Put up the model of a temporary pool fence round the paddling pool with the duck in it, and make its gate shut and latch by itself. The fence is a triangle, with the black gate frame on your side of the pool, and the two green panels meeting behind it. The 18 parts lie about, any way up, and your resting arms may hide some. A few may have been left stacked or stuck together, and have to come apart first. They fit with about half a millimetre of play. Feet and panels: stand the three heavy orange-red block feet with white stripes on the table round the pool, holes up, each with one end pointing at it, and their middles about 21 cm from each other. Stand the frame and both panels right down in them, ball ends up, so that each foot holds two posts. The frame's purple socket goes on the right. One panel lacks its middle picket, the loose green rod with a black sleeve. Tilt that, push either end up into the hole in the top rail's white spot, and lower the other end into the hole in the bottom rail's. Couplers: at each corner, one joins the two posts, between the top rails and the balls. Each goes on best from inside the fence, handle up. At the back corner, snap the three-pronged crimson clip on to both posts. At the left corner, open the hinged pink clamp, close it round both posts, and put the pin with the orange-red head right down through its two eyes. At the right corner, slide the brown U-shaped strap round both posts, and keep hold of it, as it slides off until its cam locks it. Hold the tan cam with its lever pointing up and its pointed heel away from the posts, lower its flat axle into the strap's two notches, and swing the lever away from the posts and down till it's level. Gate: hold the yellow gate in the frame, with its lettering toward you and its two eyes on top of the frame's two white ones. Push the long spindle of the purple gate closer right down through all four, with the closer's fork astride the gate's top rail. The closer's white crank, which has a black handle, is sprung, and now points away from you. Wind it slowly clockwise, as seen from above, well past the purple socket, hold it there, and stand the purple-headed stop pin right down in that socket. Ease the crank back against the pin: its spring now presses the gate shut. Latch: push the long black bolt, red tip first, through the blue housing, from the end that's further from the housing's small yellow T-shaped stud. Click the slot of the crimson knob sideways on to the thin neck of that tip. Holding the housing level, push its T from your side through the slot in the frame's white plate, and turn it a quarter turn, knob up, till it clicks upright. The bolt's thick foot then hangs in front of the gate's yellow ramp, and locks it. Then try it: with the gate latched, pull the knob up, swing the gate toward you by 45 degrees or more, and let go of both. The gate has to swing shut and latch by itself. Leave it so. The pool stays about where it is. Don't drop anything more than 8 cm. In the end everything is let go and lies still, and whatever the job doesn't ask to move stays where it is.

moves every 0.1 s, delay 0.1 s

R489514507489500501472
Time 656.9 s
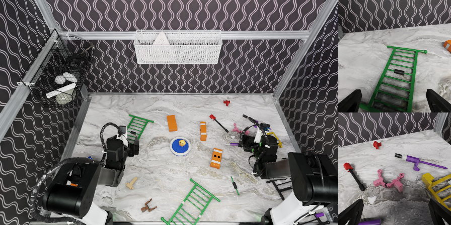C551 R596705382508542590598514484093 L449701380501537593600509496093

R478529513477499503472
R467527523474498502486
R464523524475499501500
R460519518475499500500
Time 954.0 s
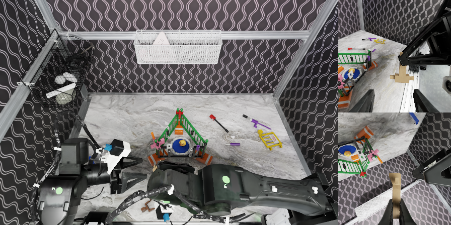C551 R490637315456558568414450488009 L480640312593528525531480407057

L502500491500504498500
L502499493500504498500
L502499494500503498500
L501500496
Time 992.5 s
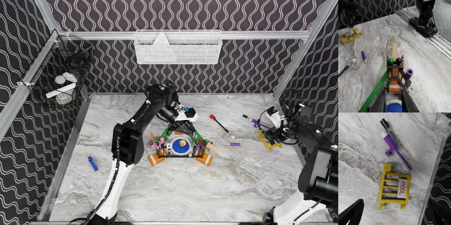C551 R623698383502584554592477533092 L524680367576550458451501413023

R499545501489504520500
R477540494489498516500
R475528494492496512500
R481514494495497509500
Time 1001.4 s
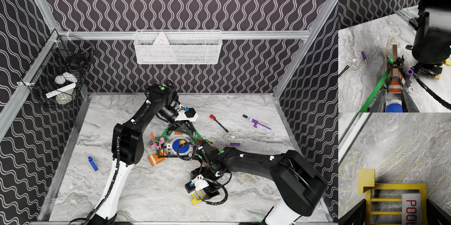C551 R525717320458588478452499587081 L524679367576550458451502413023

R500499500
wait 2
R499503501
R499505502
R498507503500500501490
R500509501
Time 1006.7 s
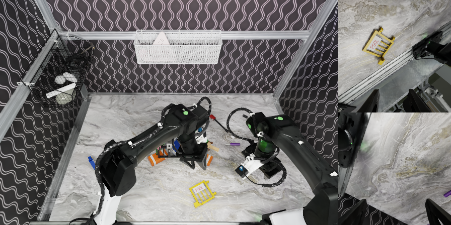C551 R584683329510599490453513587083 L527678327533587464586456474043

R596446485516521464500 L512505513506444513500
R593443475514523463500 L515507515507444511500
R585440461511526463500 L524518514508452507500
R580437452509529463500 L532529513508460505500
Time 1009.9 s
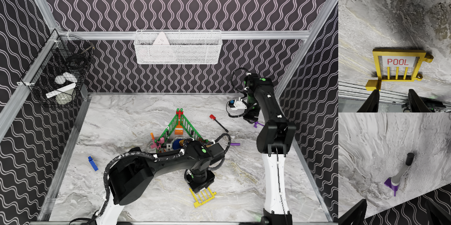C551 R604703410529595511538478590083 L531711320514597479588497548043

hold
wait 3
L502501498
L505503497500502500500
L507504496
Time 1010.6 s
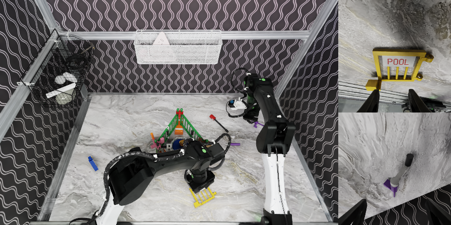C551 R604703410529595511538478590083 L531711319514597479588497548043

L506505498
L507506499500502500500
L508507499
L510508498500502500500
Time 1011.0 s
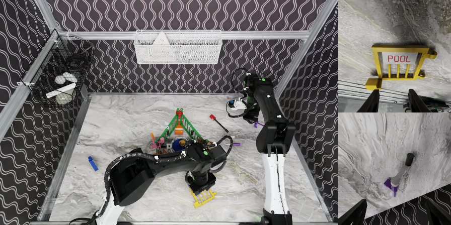C551 R604703410529595511538478590083 L532712318513597479589498546043

L511506499
L510504501
L509502503
L508501504
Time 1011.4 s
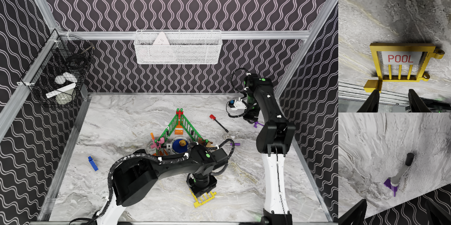C551 R604703410529595511538478590083 L532713316511597478589500545043

L508501505
L508501505
L508501505
L507501504
L504500503
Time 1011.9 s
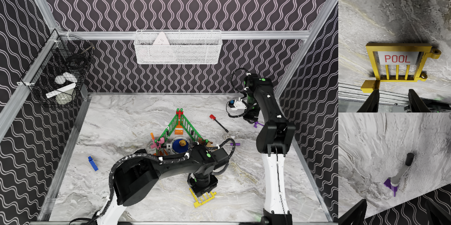C551 R604703410529595511538478590083 L534713317512597478589499545043

L502500502
hold
hold
hold
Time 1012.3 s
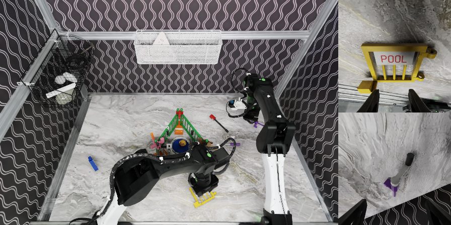C551 R604703410529595511538478590083 L534713317513597479589498545043

hold
R499500500500500500460 L502505500
R500500500501500500460 L504509499500501499500
R500499505503499500471 L504512499
R501498511506499500491 L503512498
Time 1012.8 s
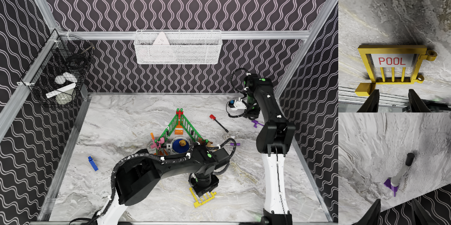C551 R604704409529595510538479590042 L535715317513597479589497545043

R503501510506500500495 L501512497
R505507506504500500500 L500512495
R506509501 L498513494
R507503503504500500500 L496515492
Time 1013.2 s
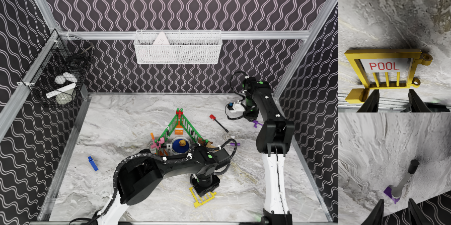C551 R605710410529595509538480590035 L537717318515597480589495544043

R506495507506500500500 L494515492
R505488510508500500500 L494514492
R503486509507499500500 L495511493
R502488505505499501500 L496508494
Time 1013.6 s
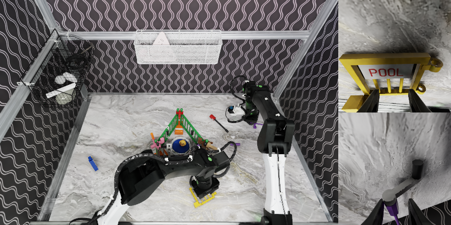C551 R606716410529595508539480590035 L537720317515597480590496544043

R502488504504499501500 L495507495
R503491502503499501500 L495506495
R502493501 L494506495499500503500
R501493501 L494506495499500503500
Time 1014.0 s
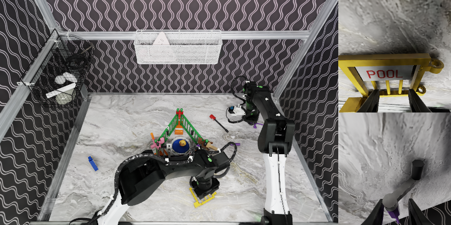C551 R607717410529595508540480589035 L537720317515597480590495544043

R500490502503499501500 L494506495499500503500
R499486503504499501500 L494505495498500503500
R499486503504499501500 L495505495498500503500
R499486503504499501500 L495505495499500503500
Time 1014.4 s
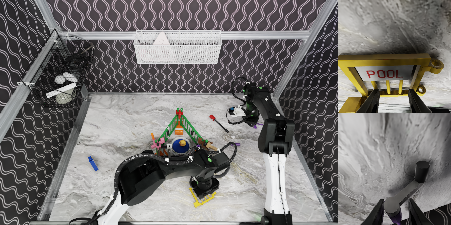C551 R608718409529595508540481590035 L537720317516597480589495544043

R499485503504499501500 L494505495499500503500
R499485503504499501500 L494505495499500503500
R500487503503499500500 L494505495499500503500
R500493502 L494505495498501503500
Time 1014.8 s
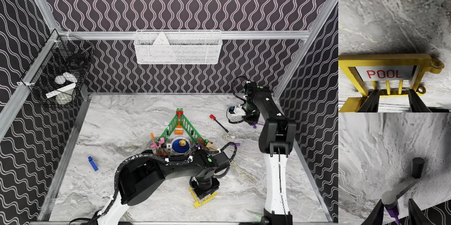C551 R608714410530595511540478589035 L537720317516597480589495545043

L495505495498501503500
R500503500 L495505495499501503500
R500503500 L494505495499501503500
R500503500 L494505495499501503500
R500503500 L494505495499501503500
R500503500 L494505495499501503500
R500502500 L494505495498501503500
R500502500 L494505495498501503500
R500502501 L494505495499501503500
R500503501 L494505495499501503500
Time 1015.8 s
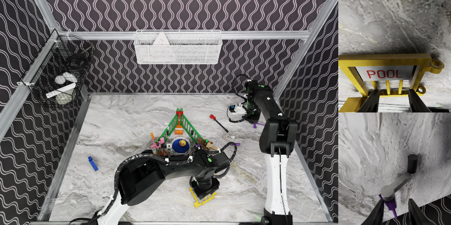C551 R608713410530595512539477589035 L537720317516597480589495545043

R500504500 L494506495499501503500
R500506498 L494505495499501503500
R500506498499500500472 L494505495499501503500
R500506498498500500472 L495505495498501503500
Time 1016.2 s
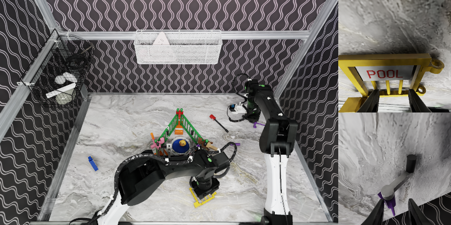C551 R608712411530595513539476589021 L537720317516597480589495545043

R500506497498500500486 L494505495498501503500
R500506497 L494505495499501503500
R500505498 L494505495499501503500
R500505498 L494505495499501503500
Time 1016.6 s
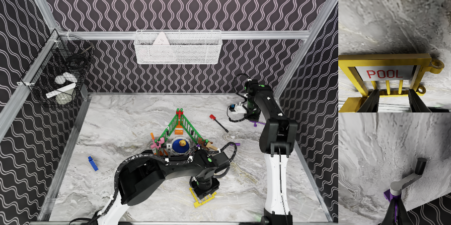C551 R608713411530595513539476589005 L537720317516597480589495545043

R500505497 L494505495499501503500
R500505497 L494506495498501503500
R500504498 L494505495498501503500
L494505495499501503500
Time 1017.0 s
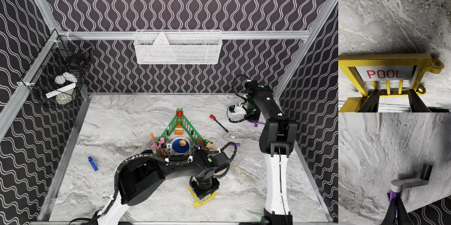C551 R608714410529595511539478589005 L537720317516597480589495545043

R500498501 L494505495499501503500
R500498501 L494505495499501503500
R500498501 L494505495499501503500
R500498501 L494505495499501503500
R500498501 L494505495498501503500
R500498501 L494505495498501503500
R500498501 L495505495499501503500
R500498501 L494505495499501503500
R500498501 L494505495499501503500
R500498501 L494505495499501503500
R500498501 L485495495497501506500
R500498501 L476484495495501509500
R500498501 L482473501497500506500
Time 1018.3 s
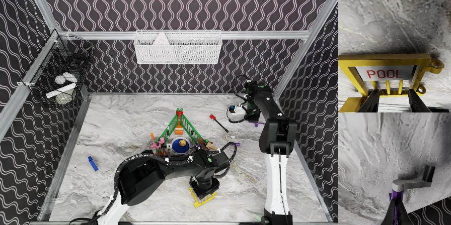C551 R608714410529595511539478589005 L537720317515597479589496545043

R500498501 L491463508500500501500
R500498501 L503463511502500496500
L505468512503501494500
L502474510502500495500
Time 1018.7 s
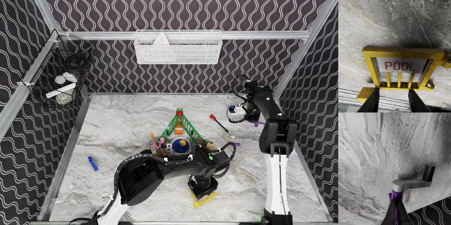C551 R608714410530595511539478589005 L533717315509597477589503545043

L501477509502500495500
L502477509502500495500
L503477508502500495500
L503479507502500496500
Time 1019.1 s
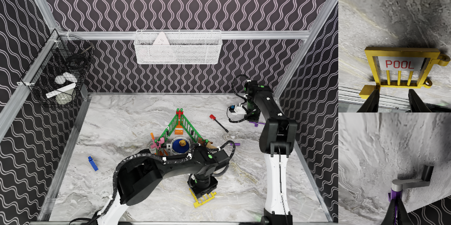C551 R608714410530595511539477589005 L533715316510597477589502545043

L504486504502501497500
L502495501
hold
L499502500
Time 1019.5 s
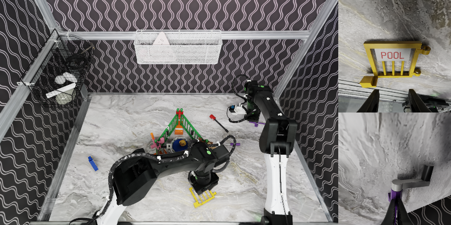C551 R608714410530595511539477589005 L534710318513597479590498544043

L500502500
L500502500
L500502500
L500502500
L500502500
L500502500
L500502500
L500502500
R500499500500500500530 L501502500
R500498500500500500530 L500502500
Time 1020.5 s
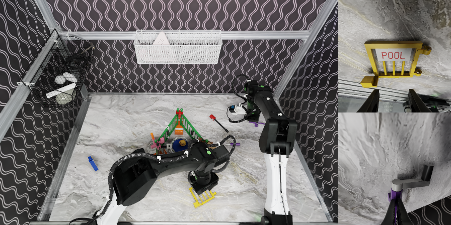C551 R608714410530595511539477589011 L534710318513597479590498544043

R500498500500500500516
hold
hold
hold
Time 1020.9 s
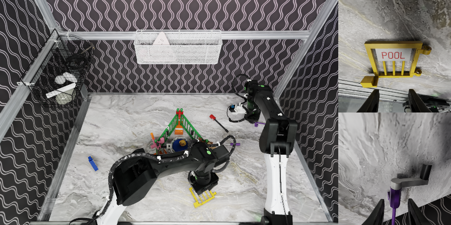C551 R608713410530595511539477589034 L534710318513597479590497544043

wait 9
R495491490496500501500
R490482480492500501500
R488472489497500501500
R488468501502500500500
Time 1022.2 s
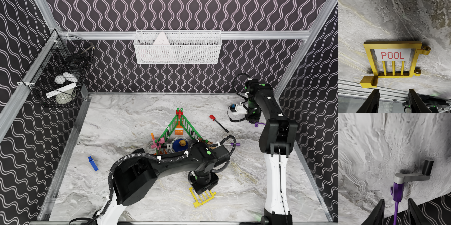C551 R607709408529595508539480590034 L534710318513597479590498544043

R489477504503499500500
R490489502
R492504495
R494506495
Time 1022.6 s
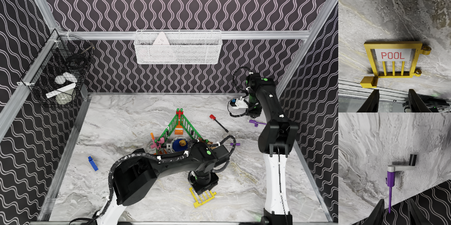C551 R606702410529595513539476589034 L534710318513597479590498544043

R495505497
R495505498
R495505498
R496504499
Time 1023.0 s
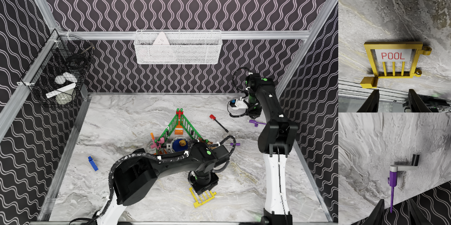C551 R605702410529595512538477589034 L534710318513597479590498544043

R498503498
R500502499
hold
hold
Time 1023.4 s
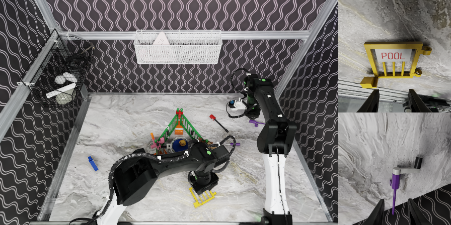C551 R604703409529595511538478590034 L534710318513597479590498544043

hold
L500502501
L499505502
L498507504
L498508505
L499506506
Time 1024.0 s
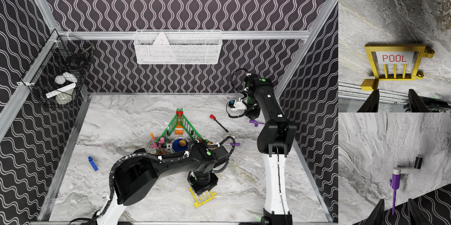C551 R604703409529595511538478590034 L533713318512597478590499544043

L500503505
L501500503
L501499502
hold
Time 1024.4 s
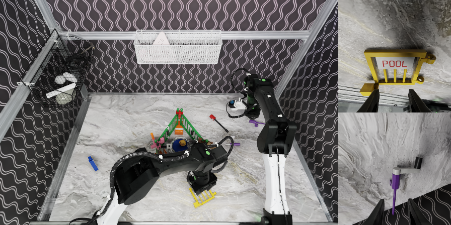C551 R604703409529595511538478590034 L533713319512597478590498544043

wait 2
L503504500
L505508498500500498500
L505511497
L504513496
L506511496
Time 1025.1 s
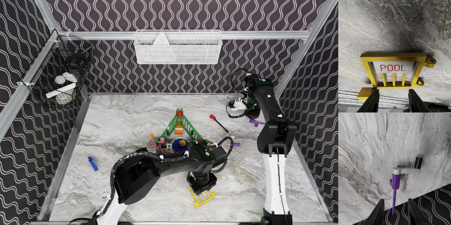C551 R604703409529595511538478590034 L533716319513597479590497544043

L506510495
L506508495
L504508494
L502508494
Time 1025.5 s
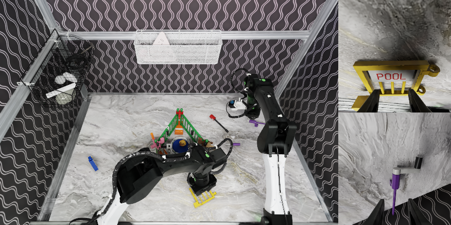C551 R604703409529595511538478590034 L534719319514597479590497544043

L501509493499500501500
L502507493
L503505494
L503502494
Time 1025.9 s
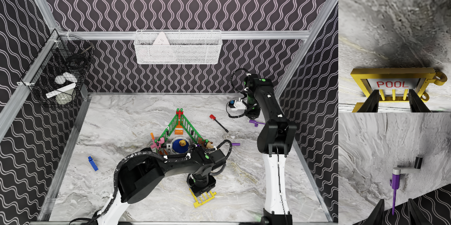C551 R604703409529595511538478590034 L534721319513597479590497544043

L503501494
L502500493
L502501493
L502501494
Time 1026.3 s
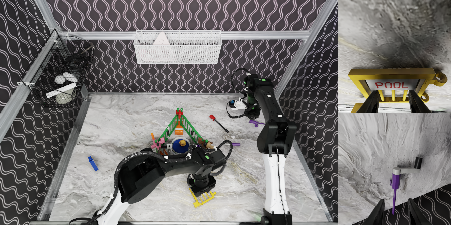C551 R604703409529595511538478590034 L534721318513597479590497544043

L501500497
hold
hold
hold
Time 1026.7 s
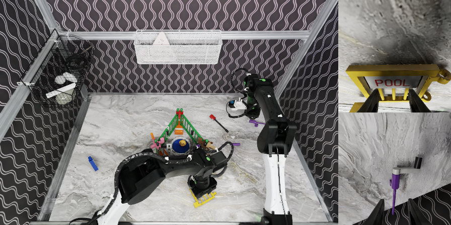C551 R604703409529595511538478590034 L534721318513597479590497544043

L500500500500500500484
L500500500500500500484
L500500500500500500491
L500500500500500500491
